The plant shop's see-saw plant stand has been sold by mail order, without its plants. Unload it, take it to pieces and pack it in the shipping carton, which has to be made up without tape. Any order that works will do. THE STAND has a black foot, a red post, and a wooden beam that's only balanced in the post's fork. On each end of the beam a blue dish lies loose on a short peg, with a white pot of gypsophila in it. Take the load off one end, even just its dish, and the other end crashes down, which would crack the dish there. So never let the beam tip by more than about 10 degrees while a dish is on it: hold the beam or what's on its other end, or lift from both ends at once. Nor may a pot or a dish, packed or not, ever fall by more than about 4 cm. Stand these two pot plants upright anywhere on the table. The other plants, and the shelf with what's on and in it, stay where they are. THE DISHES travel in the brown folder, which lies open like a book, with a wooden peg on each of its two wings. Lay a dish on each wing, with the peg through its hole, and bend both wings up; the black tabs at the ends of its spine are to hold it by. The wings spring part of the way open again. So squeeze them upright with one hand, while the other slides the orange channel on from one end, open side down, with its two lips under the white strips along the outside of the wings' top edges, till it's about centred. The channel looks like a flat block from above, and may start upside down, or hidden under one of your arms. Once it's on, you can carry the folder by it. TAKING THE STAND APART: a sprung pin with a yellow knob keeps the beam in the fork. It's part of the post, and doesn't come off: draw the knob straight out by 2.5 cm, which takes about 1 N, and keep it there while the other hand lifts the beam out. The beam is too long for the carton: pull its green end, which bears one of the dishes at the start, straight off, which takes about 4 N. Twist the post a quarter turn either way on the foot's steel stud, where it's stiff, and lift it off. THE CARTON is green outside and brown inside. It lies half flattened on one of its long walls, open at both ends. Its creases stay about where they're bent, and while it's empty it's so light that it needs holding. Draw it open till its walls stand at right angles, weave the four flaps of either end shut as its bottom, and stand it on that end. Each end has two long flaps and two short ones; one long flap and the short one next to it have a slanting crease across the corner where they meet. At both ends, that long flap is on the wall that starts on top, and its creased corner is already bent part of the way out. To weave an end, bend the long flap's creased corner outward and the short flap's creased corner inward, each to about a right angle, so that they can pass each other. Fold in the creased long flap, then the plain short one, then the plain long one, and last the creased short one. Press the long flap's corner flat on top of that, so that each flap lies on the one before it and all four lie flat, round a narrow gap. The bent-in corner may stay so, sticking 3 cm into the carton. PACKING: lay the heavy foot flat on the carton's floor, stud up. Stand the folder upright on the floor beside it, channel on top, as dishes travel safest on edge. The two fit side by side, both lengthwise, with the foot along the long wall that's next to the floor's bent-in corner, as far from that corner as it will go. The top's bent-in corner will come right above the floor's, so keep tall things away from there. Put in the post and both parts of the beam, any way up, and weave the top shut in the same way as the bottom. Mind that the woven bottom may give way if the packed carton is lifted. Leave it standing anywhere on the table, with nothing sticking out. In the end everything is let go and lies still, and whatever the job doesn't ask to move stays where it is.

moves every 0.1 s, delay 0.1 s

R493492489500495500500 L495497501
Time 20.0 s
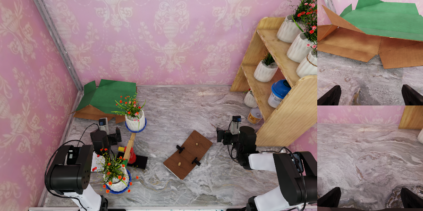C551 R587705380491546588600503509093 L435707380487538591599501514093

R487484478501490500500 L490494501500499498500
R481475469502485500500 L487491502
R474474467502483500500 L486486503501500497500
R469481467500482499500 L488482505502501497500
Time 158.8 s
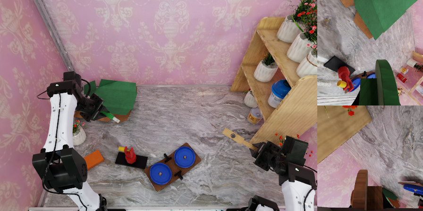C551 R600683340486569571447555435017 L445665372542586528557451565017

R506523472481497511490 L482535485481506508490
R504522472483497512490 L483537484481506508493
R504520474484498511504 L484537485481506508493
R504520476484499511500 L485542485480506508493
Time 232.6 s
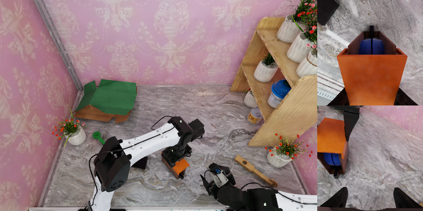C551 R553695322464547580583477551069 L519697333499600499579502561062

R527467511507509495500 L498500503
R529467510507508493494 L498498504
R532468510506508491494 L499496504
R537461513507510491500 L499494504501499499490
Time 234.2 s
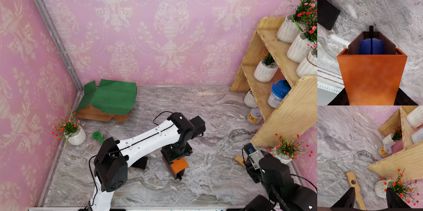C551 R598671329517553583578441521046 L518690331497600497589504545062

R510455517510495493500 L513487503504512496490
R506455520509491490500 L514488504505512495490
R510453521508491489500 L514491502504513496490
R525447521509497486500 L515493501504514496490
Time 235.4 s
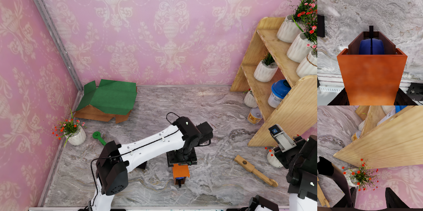C551 R620655334537553577567428517046 L522688324498600497600502508062

R503467510511497491500 L524497495504526496490
R503467510511497492500 L524497494504527496490
R503467510511497492500 L524497494503527496490
R503467510511498492500 L524497495503527496490
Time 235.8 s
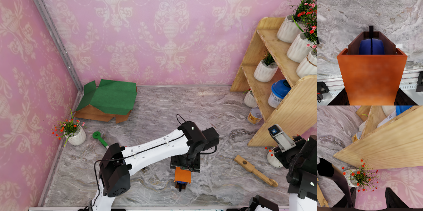C551 R620655334536552577566427518046 L526688320498600498598502482062

R503469510511498492500 L524498495503528496490
R503469510511498492500 L524498494503528496490
R504469509511499492500 L525498493503528496490
R505469509511499492500 L525497493503528496490
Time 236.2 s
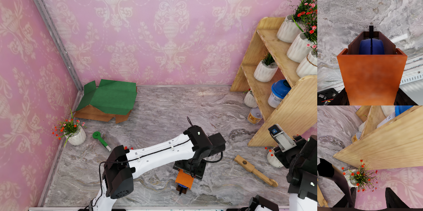C551 R620654334536552577566427518046 L530688315497600498588501453062

R504469509511499492500 L525497493503528495490
R504469510511499492500 L524498493503528495490
R504469510511498492500 L524498493503528495490
R505469509511499492500 L526498493503528495490
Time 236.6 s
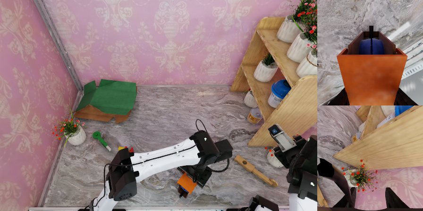C551 R620654334536552577566427518046 L533688311497600498574501433062

R505469509511499492500 L527498493503528495490
R504469510511498492500 L526498493503527495490
R504469510511498492500 L525498493503527495490
R504469510511498492500 L523498494503526495490
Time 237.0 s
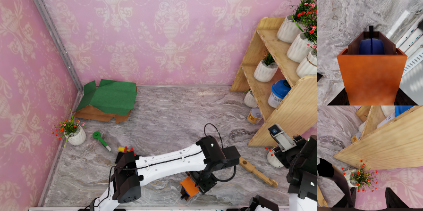C551 R620654334536552578566427518046 L537688306497600498553500415062

R504469510511498492500 L523499495503525495490
R504470510511498492500 L523502496503525495490
R503472509510499493500 L523504496503525495490
R503474508509499493500 L521510499503524495490
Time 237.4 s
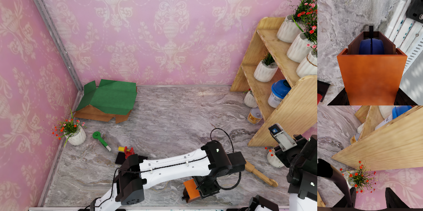C551 R620653335536550579565426517046 L540689302497600498528499404062

R503475507509499494500 L520513501503522495490
R504475507509500494500 L519511504503516494490
R504475507509499494500 L517513505502512495490
R503475507509499494500 L517513505502509495490
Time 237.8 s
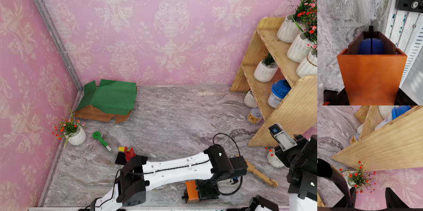C551 R620653335536550579565426517046 L541691301496600498511498401062

R503475507509499494500 L517513506503507495490
R503475507508499493500 L516512506503505495490
R503475507508499494500 L516511506503503495490
R503475507509499494500 L515511505502502496490
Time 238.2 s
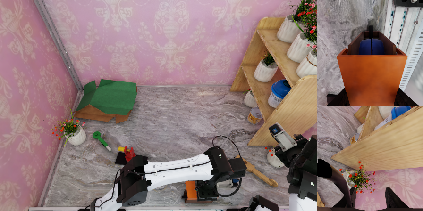C551 R620652335536549579565426517046 L541694301496600498504498400062

R504476507508499494500 L515512505502501496490
R503478507508499494500 L515511505502500496490
R503478507508499494500 L514509505503500496490
R503478507508499494500 L515507506503500496490
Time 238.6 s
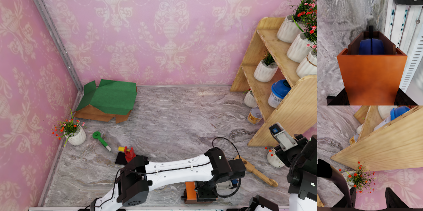C551 R620652335536549579564425517046 L541696301495600498503498400062

R503478507508499494500 L515506506503500496490
R503478507508499494500 L514506505502500496490
R503478507508499494500 L514506505502500496490
R503478507508499494500 L514506505502500496490
R503479507507499495500 L514506505503500496490
R502482505506500496500 L514506506503500496490
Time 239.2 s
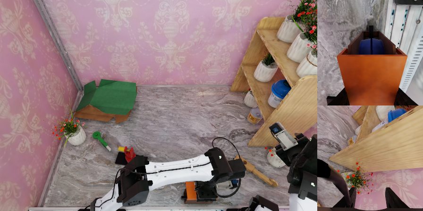C551 R620650336537547580563424515046 L541696301496600498503498400062

R501488504504500497500 L513505505502500496490
R501494503502500498500 L512505504502500497490
R502496502 L511505504502500497490
R502496501 L511505504502500497490
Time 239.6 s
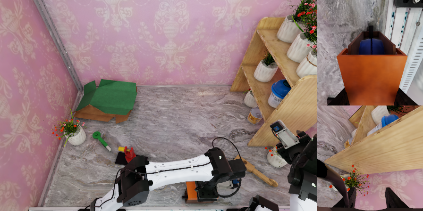C551 R620647336537543582561422513046 L542696301497600498503498400062

R502496501 L511505504502500497490
R502497501 L511505504502500497490
R502497501 L511505504502500497490
R502497501 L510505504502499497490
R502497501 L509504504
R502497501 L507502503
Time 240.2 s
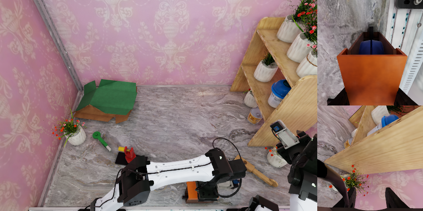C551 R620647336537543582561422513046 L542697302497600499503499400062

R502497501 L506502503
R502498501 L506502502
L506502502
L506502502
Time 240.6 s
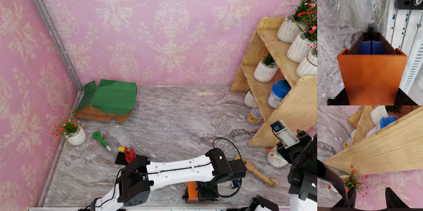C551 R620647337538542583560421513046 L543697302497600499503499400062

L505502503
L505502503
L505502503
L505502503501499499514
L505502503501499499509
L504501502501499499506
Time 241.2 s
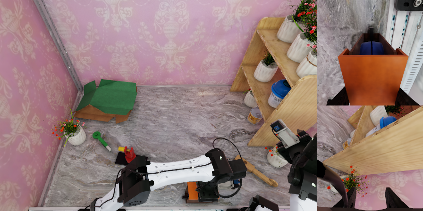C551 R620647337538542583560421513046 L544697302499600500503500400072

L502500501
hold
hold
hold
L500500501500500500518
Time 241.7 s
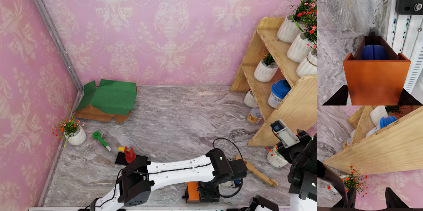C551 R620647337538542583560421513046 L544697302500600500503500400071

L500500501500500500518
L500501500500500501510
hold
hold
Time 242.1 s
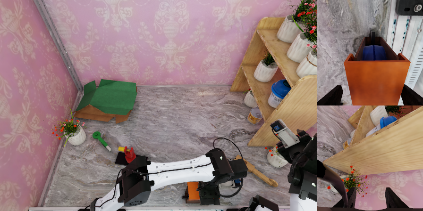C551 R620647337538542583560421513046 L545697302500600500503500400089

L498500500
L498487500500500498500
L498473500501500495500
L489459504500501492500
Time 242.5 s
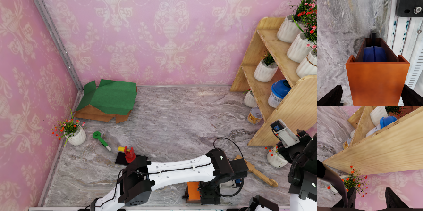C551 R620647337538542583560421513046 L545696303501600501503501400089

L480446508500502488500
L467446513500503487500
L458455517499503488500
L456469518498504490500
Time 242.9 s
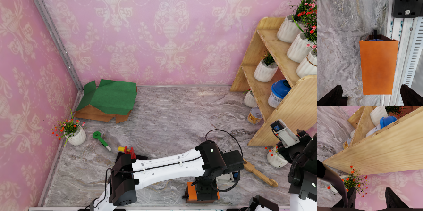C551 R620647337538542583560421513046 L540684305510600502502502400089

L472484511498504493500
L475490509498505493500
L473491510498506492500
L464488513498506491500
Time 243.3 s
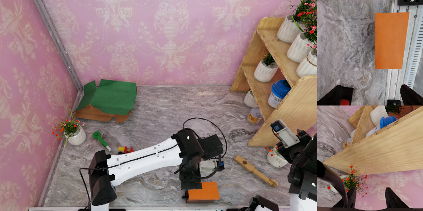C551 R620647337538542583560421513046 L528680311514599501500501400089

L472485512499504490500
L473486511499505490500
L471491510499506490500
L464494511498507491500
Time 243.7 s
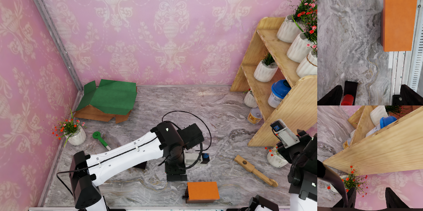C551 R620647337538542583560421513046 L518677317519598501499501400089

L473493509499505492500
L475492508499506491489
L473496508499507491489
L464498510498507491494
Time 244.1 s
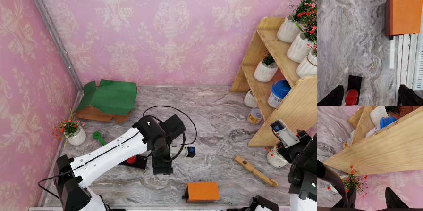C551 R620647337538542583560421513046 L507676322524597499497500400078

L472496508499506492500
L474496506499507491477
L472499505499508491477
L464502507498507491487
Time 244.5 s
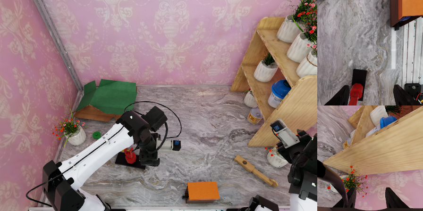C551 R620647337538542583560421513046 L498676328528596499496500400062

L473500504499507492500
L476500502499509491500
L474503502499509490500
L466505505498508490500
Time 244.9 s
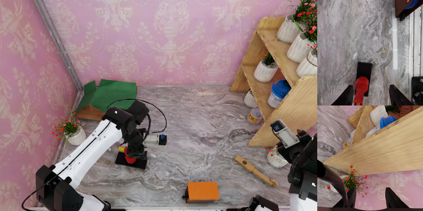C551 R620647337538542583560421513046 L487678334533595498494500400055

L475502501499507491500
L479503500499509490500
L478508501498509489500
L472512503497508489500
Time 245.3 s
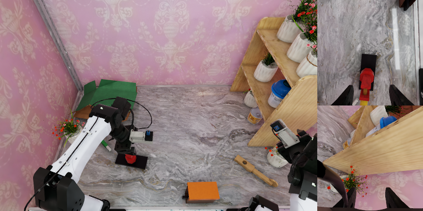C551 R620647337538542583560421513046 L476679339537593498492501400055

L479512501497507490500
L488512498497509490500
L492511496498508490500
L493511496498507490500
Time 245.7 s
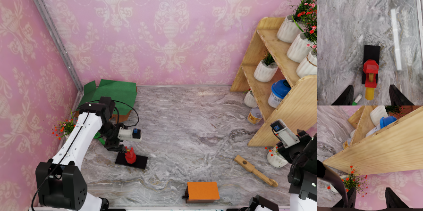C551 R620647337538542583560421513046 L466684343542591495488500401055

L493511495498505490500
L497508496498504490500
L499506496498504491500
L501505497499503492500
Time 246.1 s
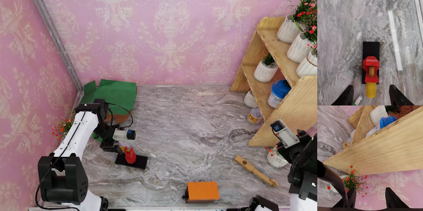C551 R620647337538542583560421513046 L462687344545589493485500401055

L501504496499502492500
L500504496499502492500
L500505496498501492500
L502504495498501493500
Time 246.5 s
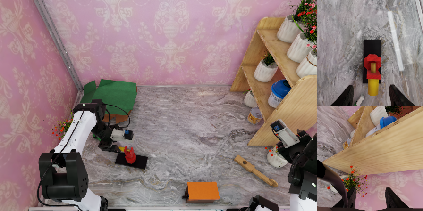C551 R620647337538542583560421513046 L460689345547588492483500401055

L504502494498501493500
L506499493498501493500
L506499493498500494500
L506499493498499494500
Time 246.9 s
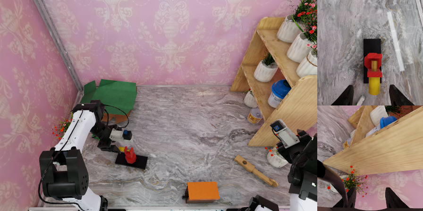C551 R620647337538542583560421513046 L460690345547588492482501402055

L506499493498499494500
L506499493498499494500
L506499493498499494500
L506498493498499494500
L506498492497499494500
L506498492497499494500
L505499492497499494500
L505499492497499494500
L506498492497499494500
L506498492497499494500
L506498492497500494500
L506498492497499494500
L506498492497499494500
L506498492497499494500
L506498492497499494500
L506498492497499494500
L505499492498500495500
L504499493498500497500
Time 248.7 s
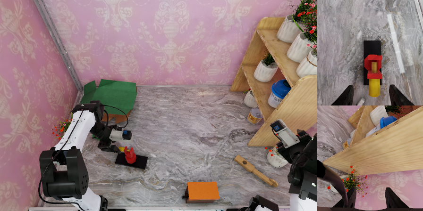C551 R620647337538542583560421513046 L461690345551586491482500402055

L502498496
L501497497
L501497497
L501498498
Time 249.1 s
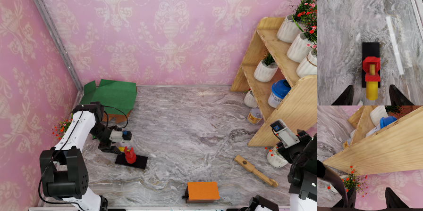C551 R620647337538542583560421513046 L461690344552585490482500402055

L507505497
L513513496
L511512497
L513511501
L512509504504497500500
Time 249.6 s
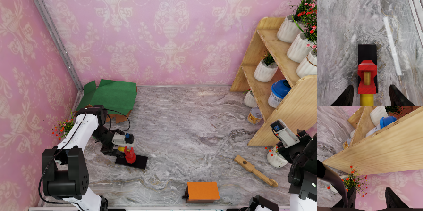C551 R620647337538542583560421513046 L463694342552585488481497402055

L512509503503498500500
L510507503504498500500
L509504506505498500500
L508504504504498500500
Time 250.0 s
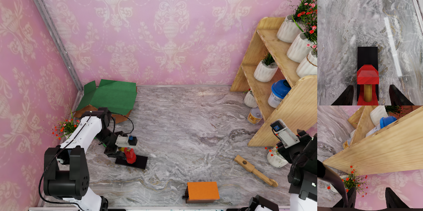C551 R620647337538542583560421513046 L466699341552585488482497402055

L508503504504498500500
L508503504504499500500
L508503503504499499500
L507502503503499499500
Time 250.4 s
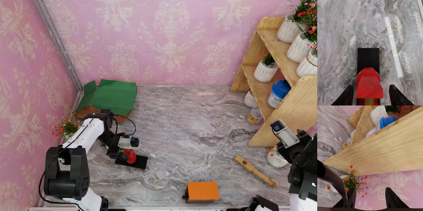C551 R620647337538542583560421513046 L468701341552585488483497402055

L505500503503499499500
L504497504503499500500
L504497503503499500500
L503497502
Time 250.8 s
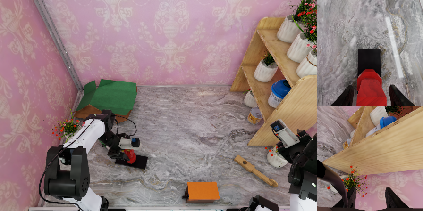C551 R620647337538542583560421513046 L469702342552585489483498401055

L503497502
L503497502
L503496502
L503496502
L502496501
L502496502
L503496501
L502496502
L502496502
L502496501
L502496501
L502496501
L502496501
L502496501
L502497502
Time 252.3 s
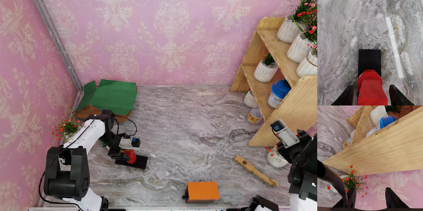C551 R620647337538542583560421513046 L469702342552585490484498401055

L502498501
hold
hold
hold
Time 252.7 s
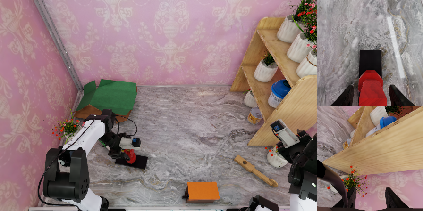C551 R620647337538542583560421513046 L469701342552585491484499401055

hold
L500500501500500500460
L500500501500500500460
L500500501500500500473
L500500500500500500487
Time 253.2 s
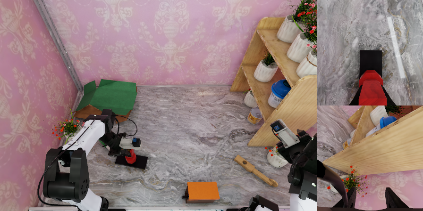C551 R620647337538542583560421513046 L469701342552585491484500401022

L500500500500500500488
L500500500500500500488
hold
hold
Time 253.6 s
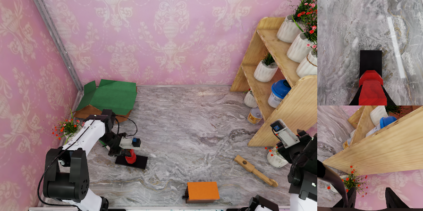C551 R620647337538542583560421513046 L469701342552585491484500401022

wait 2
L501496501501500499490
L503492502501500498490
L505486502502500497490
L507481501502500496490
L511472498502500496490
L515463494502500496490
L524461487503500495490
L531463481503500495490
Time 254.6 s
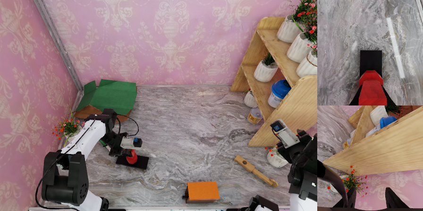C551 R620647337538542583560421513046 L472696340552585492482501402022

L525473484501499495490
L526483481499498495490
L529491478498497496490
L529493480499498496490
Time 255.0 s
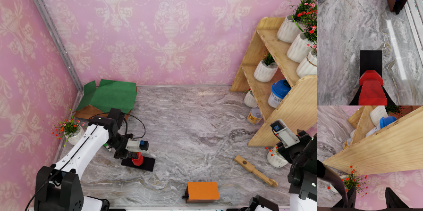C551 R620647337538542583560421513046 L480691332553585491481502402022

L533490480501498495490
L534490485502496495490
L532491488503496495490
L535490487503496495490
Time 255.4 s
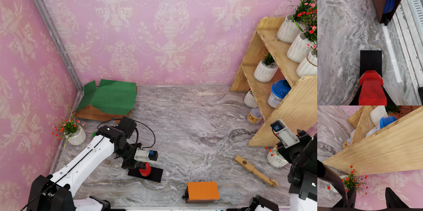C551 R620647337538542583560421513046 L490691321553584487478499402022

L535490488504496495490
L534489491505496495490
L532492494505495495490
L530496499505494495490
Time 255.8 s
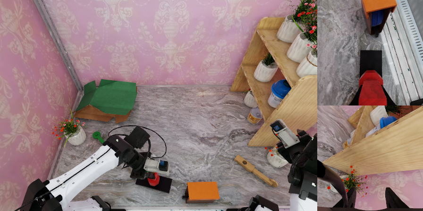C551 R620647337538542583560421513046 L499691313553584486477498403022

L523501505506494495490
L518504512506495494490
L513505516507495494490
L513504518507497493490
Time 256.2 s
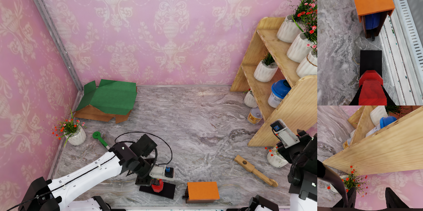C551 R620647337538542583560421513046 L501696310552585486480496402022

L513499517507498493490
L511498516507498494490
L510498515506499496490
L508499513505499497490
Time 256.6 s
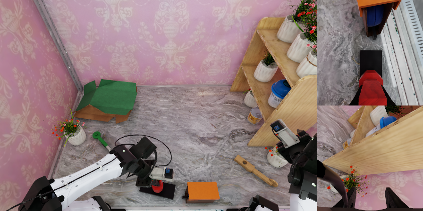C551 R620647337538542583560421513046 L501699310552585487481497402022

L508497513505499497490
L507498512505499497490
L506499512505499498490
L506500512504499499490
